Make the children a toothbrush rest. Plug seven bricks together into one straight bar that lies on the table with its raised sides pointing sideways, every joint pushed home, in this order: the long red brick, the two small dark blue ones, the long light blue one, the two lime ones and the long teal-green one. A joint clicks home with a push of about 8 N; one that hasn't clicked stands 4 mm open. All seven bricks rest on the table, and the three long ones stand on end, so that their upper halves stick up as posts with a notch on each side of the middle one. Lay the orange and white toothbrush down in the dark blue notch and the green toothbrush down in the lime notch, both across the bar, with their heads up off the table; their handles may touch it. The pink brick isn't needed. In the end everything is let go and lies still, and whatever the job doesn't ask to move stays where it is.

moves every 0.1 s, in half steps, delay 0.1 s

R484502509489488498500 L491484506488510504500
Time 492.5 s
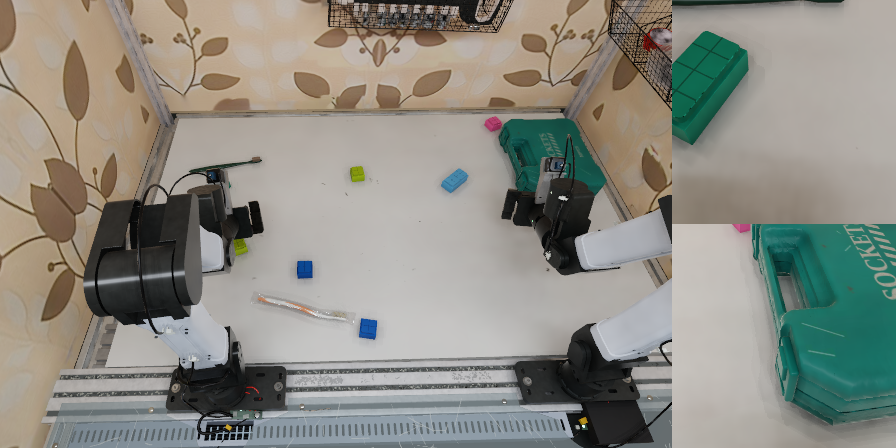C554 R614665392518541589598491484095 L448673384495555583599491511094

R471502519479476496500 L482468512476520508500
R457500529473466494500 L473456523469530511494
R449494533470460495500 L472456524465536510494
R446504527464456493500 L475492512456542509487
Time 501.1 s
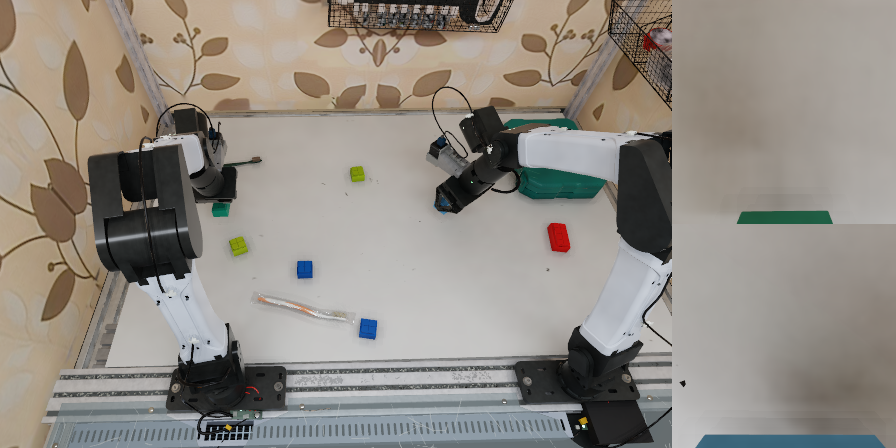C554 R567672391475593527577502564063 L443669390499592540600499504031

R473460465514512504490 L509478461511470502490
R464464445511510505490 L518482440508466503490
R471462464511508505490 L512478460508474503490
R472462470511510505490 L509480465511472502490
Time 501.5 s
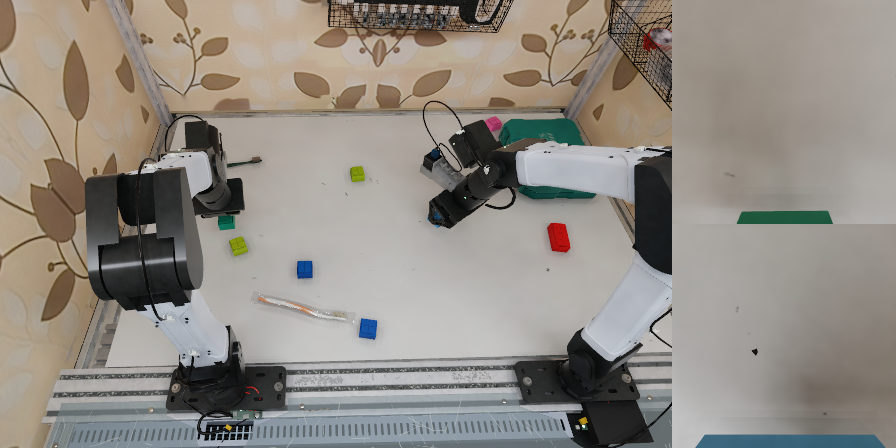C554 R563672382476593528578501563063 L446669382495592539599499515031

R473464465511512505490 L509488458508470503490
R467468445509512504490 L517498439504466501490
R472466462510510507490 L512490460506474502490
R473466468510512507490 L506504466506472502490
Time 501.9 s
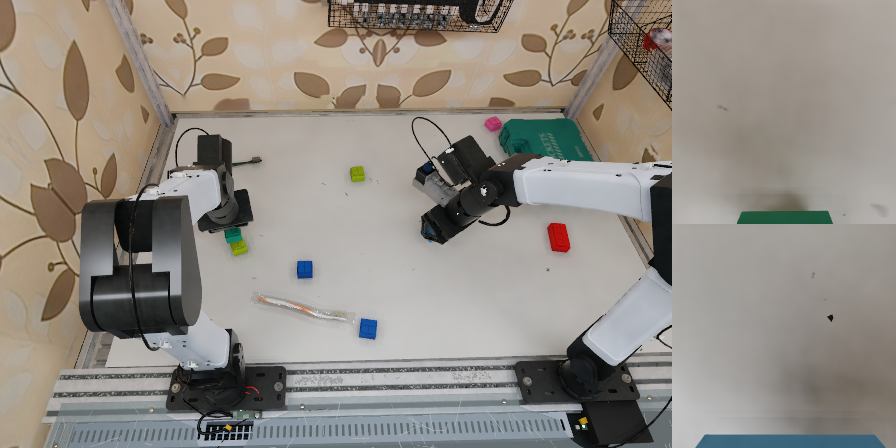C554 R557671371476593529579501562063 L450669373489591540596499528031

R472468462511514505490 L504522462505468503490
R466470446509514504490 L509538451503466502490
R471468461510510507490 L504520472506472502490
R476474467510514507490 L495496497511480502490
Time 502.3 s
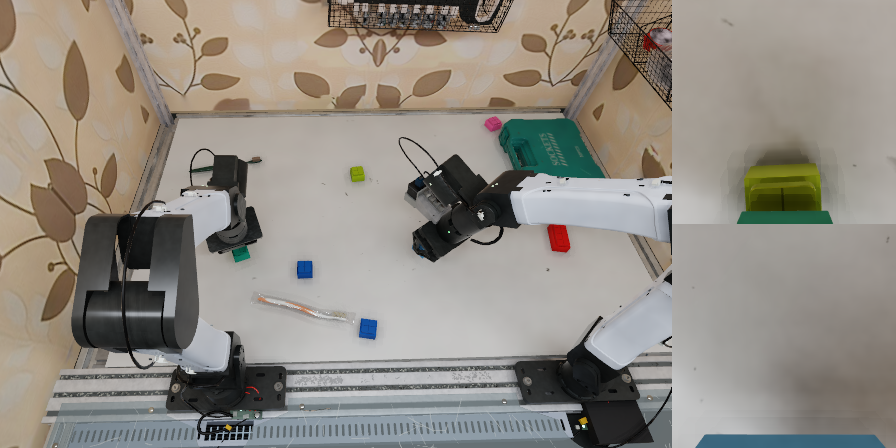C554 R553671363477593530580500560063 L452675366485592536593500538031

R476482460508516506490 L490480515514486504490
R467486445508516506490 L490480515511492505490
R464502450508514506490 L492482512509494504490
R475512469509516508490 L494484508508496503490
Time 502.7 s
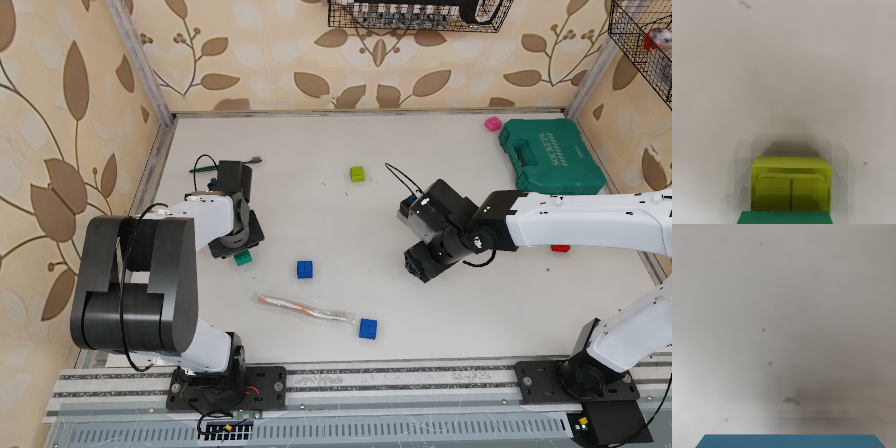C554 R548672352478593530581500559063 L452676364482592536589500545031

R482518488509518508490 L494486508506498502490
R483516496510516507490 L497490505
R478512500510512507490 L498496503
R483510508510508507490
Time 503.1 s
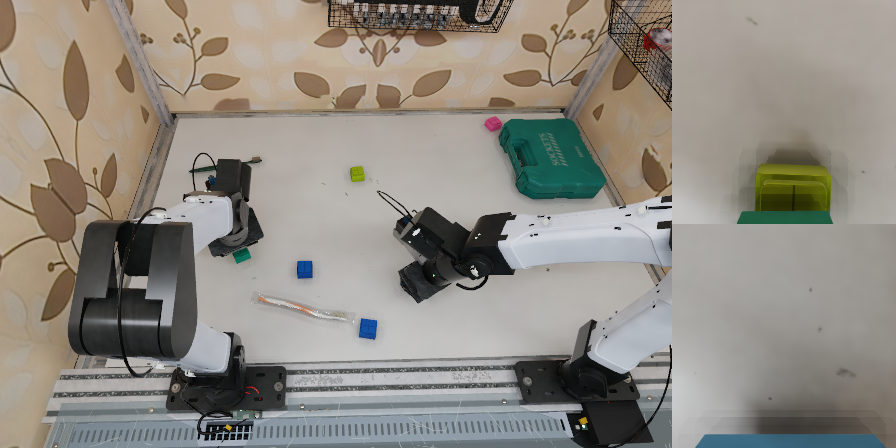C554 R546678345479592532583500555063 L452674365481590538589499546031

R488508514508508506490
R491504518508506506490
R488496518508506506490
R489496517507504504490 L501498503
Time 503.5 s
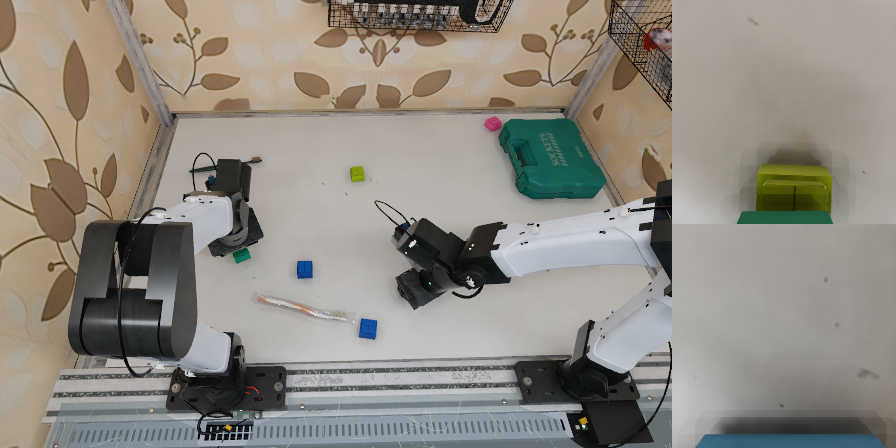C554 R545682344479592533585500553063 L452674365481590538589500546031

R491498518507504504490 L501498503
R493504514508502503490
R496504514506502502490 L502498504
R493500514506502502490 L503498502
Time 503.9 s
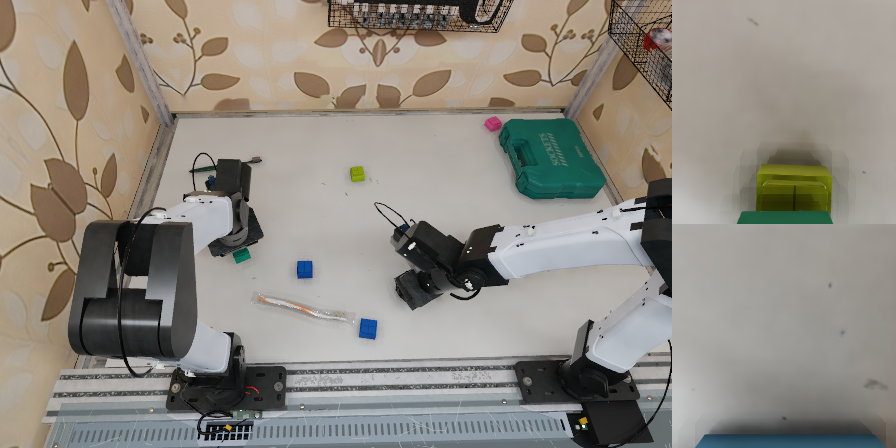C554 R544683344478591534585500553063 L452674365481590538589500546031

R497500512
R499498509
R500498507
R501498506
